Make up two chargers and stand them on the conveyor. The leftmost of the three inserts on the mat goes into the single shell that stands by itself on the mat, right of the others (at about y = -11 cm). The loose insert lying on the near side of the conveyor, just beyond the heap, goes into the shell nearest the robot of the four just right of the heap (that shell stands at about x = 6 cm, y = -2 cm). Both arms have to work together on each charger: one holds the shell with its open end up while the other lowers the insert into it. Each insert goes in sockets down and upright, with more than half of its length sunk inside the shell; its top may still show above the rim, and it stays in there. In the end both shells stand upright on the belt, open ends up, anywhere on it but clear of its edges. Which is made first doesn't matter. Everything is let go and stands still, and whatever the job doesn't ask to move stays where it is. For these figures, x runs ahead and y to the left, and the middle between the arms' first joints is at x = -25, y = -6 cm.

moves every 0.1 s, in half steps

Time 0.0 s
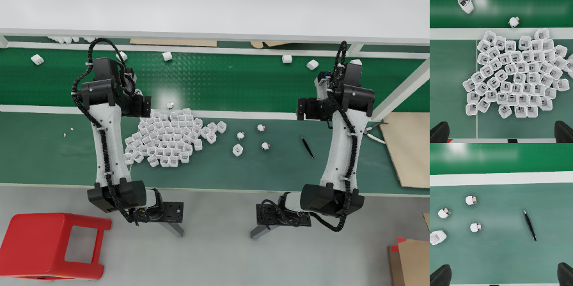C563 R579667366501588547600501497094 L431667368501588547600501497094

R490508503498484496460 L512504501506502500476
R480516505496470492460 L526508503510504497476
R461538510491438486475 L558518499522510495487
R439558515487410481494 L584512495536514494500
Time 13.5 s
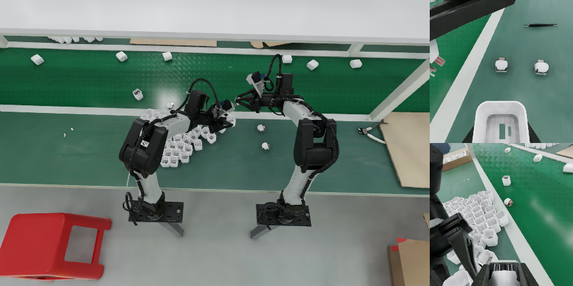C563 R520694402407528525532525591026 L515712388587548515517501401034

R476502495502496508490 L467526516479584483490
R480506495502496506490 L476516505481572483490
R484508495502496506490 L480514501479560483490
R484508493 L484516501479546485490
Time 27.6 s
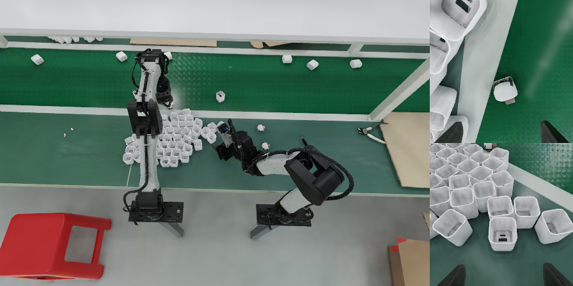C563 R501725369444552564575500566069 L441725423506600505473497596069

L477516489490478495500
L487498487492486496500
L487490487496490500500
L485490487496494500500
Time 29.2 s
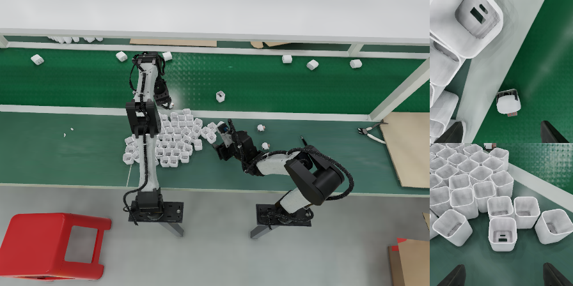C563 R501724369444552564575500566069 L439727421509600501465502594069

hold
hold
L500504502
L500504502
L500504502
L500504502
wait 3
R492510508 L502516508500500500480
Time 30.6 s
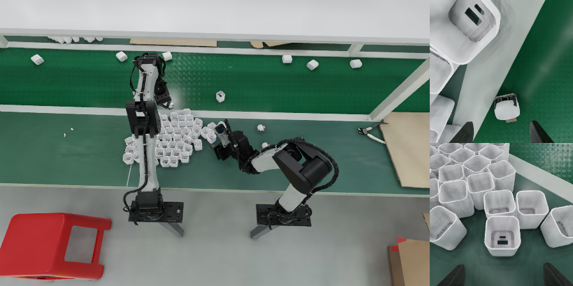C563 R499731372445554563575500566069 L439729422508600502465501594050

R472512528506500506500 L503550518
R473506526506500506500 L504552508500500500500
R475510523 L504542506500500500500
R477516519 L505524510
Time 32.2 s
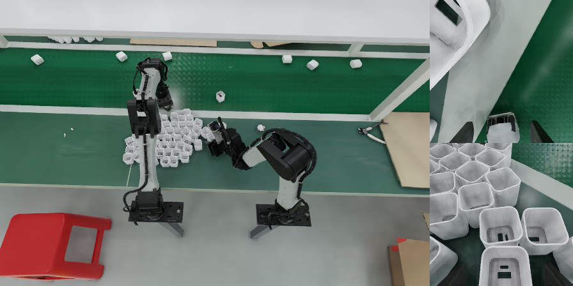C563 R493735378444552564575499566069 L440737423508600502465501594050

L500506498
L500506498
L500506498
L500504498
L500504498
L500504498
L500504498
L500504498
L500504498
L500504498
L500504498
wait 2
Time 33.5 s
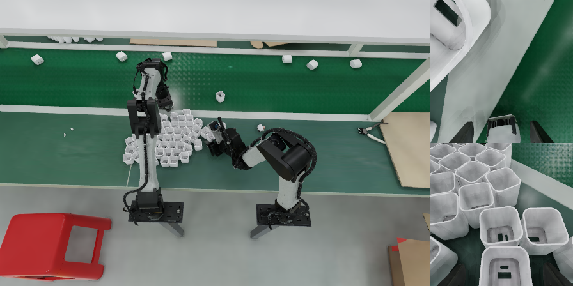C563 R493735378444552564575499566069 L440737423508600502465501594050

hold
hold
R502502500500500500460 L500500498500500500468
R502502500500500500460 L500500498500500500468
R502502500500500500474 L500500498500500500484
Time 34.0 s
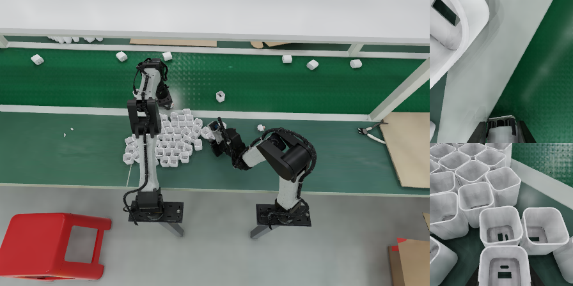C563 R493735378444552564575499566033 L440737423508600502465501594028

R502500500500500500491 L500500498498500500492
R502500500500500500492 L500500498498500500491
R502500500500500500492 L500500498500500500491
L496482494498502500490
L493464488498504502490
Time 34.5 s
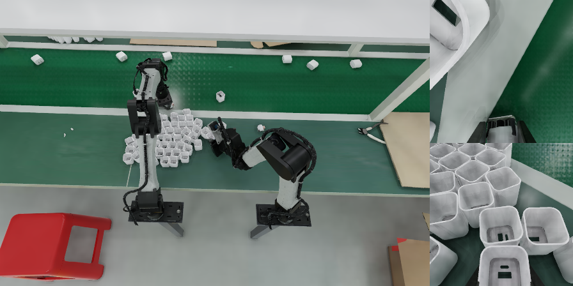C563 R493735378444552564575499566033 L440737422508600501465502594028

R506496494498500498490 L490434503509524514490
R507492490496500498490 L489410521524544527490
R515480481492500494490 L511402517530572540490
R520470473489500491490 L539396508535592548490
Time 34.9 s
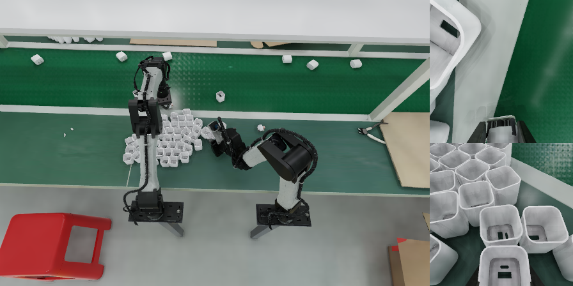C563 R493734378444553564575499566033 L440734420498600501485499599028

R506444460490486493490 L558384505541608552490
R491432450490472495490 L561378519549614553490
R490424463492452496490 L556382529551616553490
R491412478496434500490 L552390531551614555490
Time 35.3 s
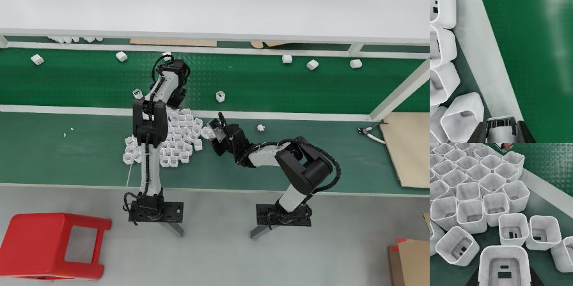C563 R493724374438555556567501574033 L452725414481597517542492591028

R508424502496420502490 L554392531551616555490
R527444509496412502490 L560390529553616553490
R530468502494406500490 L580380538563618545490
R530490492490402501490 L599370545570620534490
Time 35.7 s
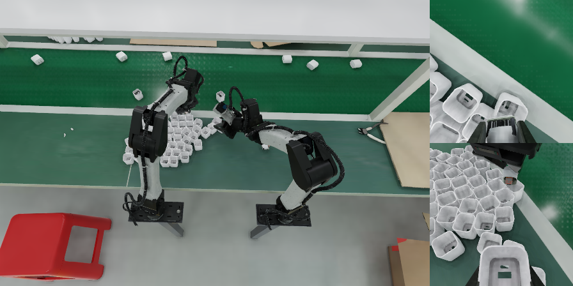C563 R499713385423554536541498591033 L463720409480589541586497550028

R527504484484404503490 L604366532579620514490
R529504478484408507490 L605362516584620495490
R525498477484418509490 L600362496587622479490
R523492475483428511490 L604354490592624467490
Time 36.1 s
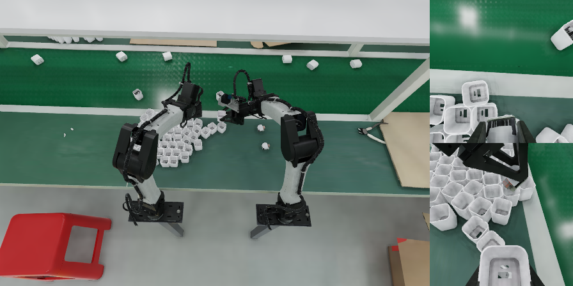C563 R504715394417556505504497600033 L475715403511578562599490495028

R519488473483442511490 L599350486596624459490
R517484475483452513490 L593348479598622456490
R512484471483466513490 L589346473598622456490
R509482473483476513490 L586346461600622456490
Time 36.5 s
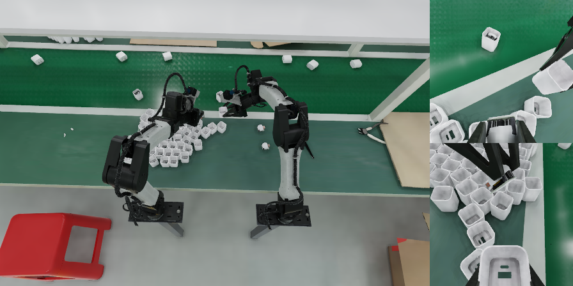C563 R506717399418556489483493598033 L484709397558554561580478444028

R504480466479484511490 L576352464598614458490
R502478466479490511490 L568372464594606461490
R502478464479494511490 L563414476578590468490
R502478466477498511490 L557442487567578474490
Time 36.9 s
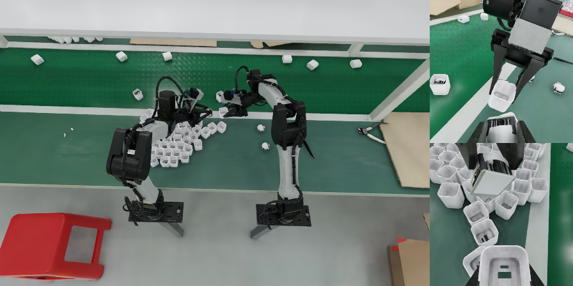C563 R506717399419556485477493597033 L493703394588528539544483412028

R500478470479500511490 L546444499557560479490
R500480472478500509490 L535434508555546483490
R501482474480500509490 L522428503549532485490
R501486476482500505490 L512430499543522488490
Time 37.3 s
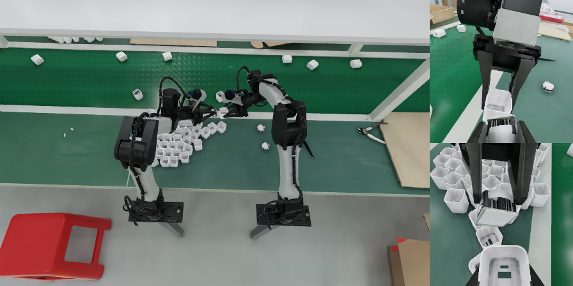C563 R506715397417553483477496597033 L497704395595519526528488405028

R501490480484500503490 L508436498537516490490
R501496486488500501490 L506442500534514492490
R501500490492500500490 L504446502532512494490
R502502494 L502448502530510494490
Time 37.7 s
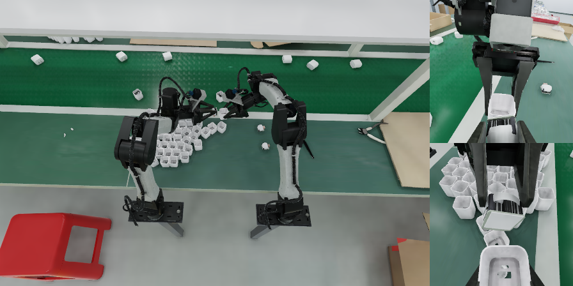C563 R506713395416550480477501597033 L498702395596516524525493404028

R502504498 L502452502528508494490
R502504500 L502464500522506495490
L502472500514504497490
L500480502510502499490
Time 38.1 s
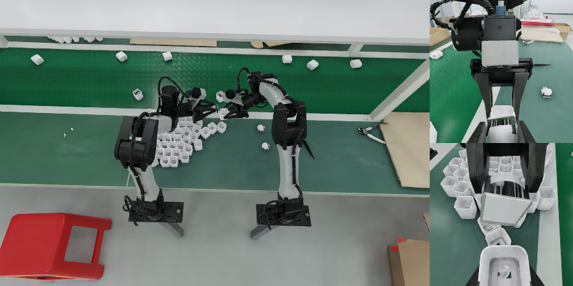C563 R506714395416550480477502597033 L499697395597512521521501402028

L500488502
L498494500
hold
hold
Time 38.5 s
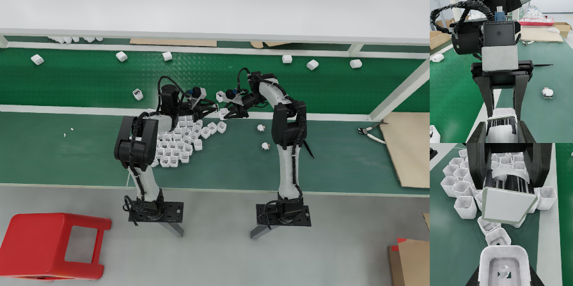C563 R507714395416550480477502597033 L499697395597511521521503402028

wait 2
L518500503496496502490
L537504508492494504490
L547512515492494504490
L555516517490494507490
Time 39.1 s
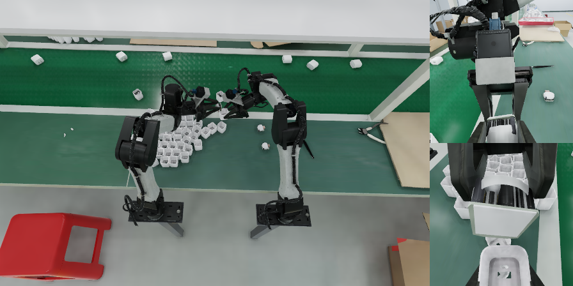C563 R507714395416550480477502597033 L503695395597512521520506402028

L537522518490494507490
L523538519486492505490
L515550519484492505490
L513558515484492505490
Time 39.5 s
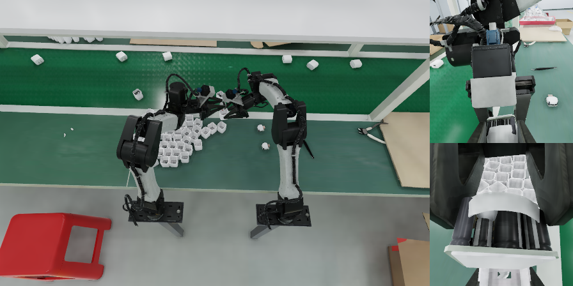C563 R507714395416550480477502597033 L507694396597512522521507402028

L511560513484494503490
L509554514486494503490
L505550516488494503490
L505548514494496506490
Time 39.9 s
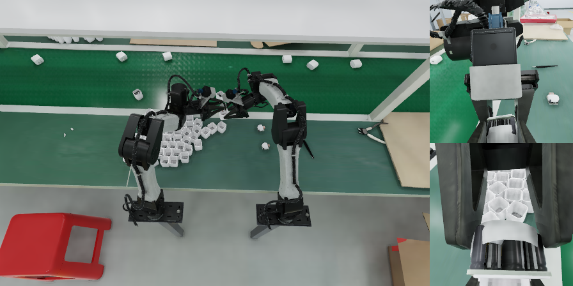C563 R507714395416550480477502597033 L507697396597513522521505402028

L505546516500496508490
L507548512511496513490
L506550508519496517490
L508554502523498519490
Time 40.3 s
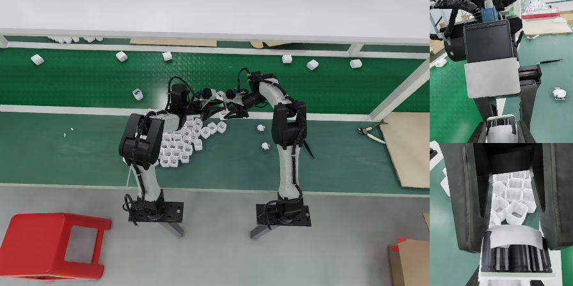C563 R507714395416550480477502597033 L507698397596515523521516403028

L508556496523498519490
L508552496513498515490
L504552496503496512490
L504548496494496508490
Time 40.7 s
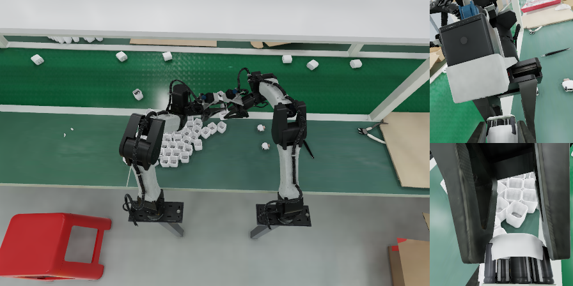C563 R507714395416550480477502597033 L508699397596516525519529406028

L502548494490496507490
L504546494488496507490
L504546494488496507490
L504538496490496505490
